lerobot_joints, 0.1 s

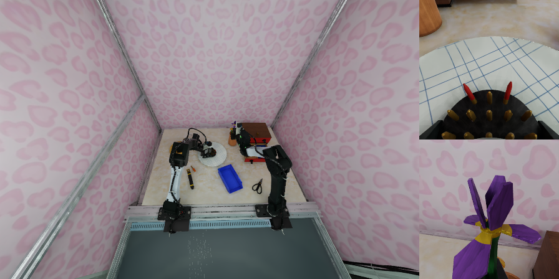R joints 21 118 68 46 10 1, 560 -126 188, 98 19 -8, 19 -98 0, 8. L joints -12 141 99 -34 61 75, 444 59 23, -7 -88 -48, -100 8 0, 76. Camera -134 87 887, 64 -1 -77, -2 -100 -1
{"right_j1.pos": 20.6, "right_j2.pos": 117.5, "right_j3.pos": 67.7, "right_j4.pos": 46.2, "right_j5.pos": 9.7, "right_j6.pos": 0.6, "right_grip.pos": 8, "left_j1.pos": -12.2, "left_j2.pos": 140.5, "left_j3.pos": 99.2, "left_j4.pos": -34.1, "left_j5.pos": 61.2, "left_j6.pos": 74.6, "left_grip.pos": 81}

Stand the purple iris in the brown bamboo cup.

{"right_j1.pos": 20.4, "right_j2.pos": 118.7, "right_j3.pos": 65.6, "right_j4.pos": 48.3, "right_j5.pos": 9.7, "right_j6.pos": 0.6, "right_grip.pos": 7, "left_j1.pos": -12.2, "left_j2.pos": 140.5, "left_j3.pos": 99.2, "left_j4.pos": -34.1, "left_j5.pos": 61.2, "left_j6.pos": 74.6, "left_grip.pos": 69}
